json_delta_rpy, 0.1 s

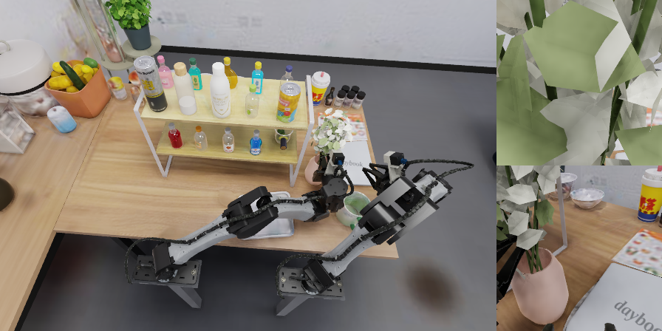R 338 -406 182, 76 61 -24, 62 -78 -1, 30. L 390 -269 168, 99 9 6, 9 -100 -1, 18. Camera -193 -22 932, 56 2 -83, 7 -100 3

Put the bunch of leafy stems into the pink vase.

{"right": {"grip": 0.32}, "left": {"position": {"x": 0.1, "y": 0.0, "z": 0.9}, "rotation": {"roll": -0.1, "pitch": -0.3, "yaw": 0.0}, "grip": 0.12}}
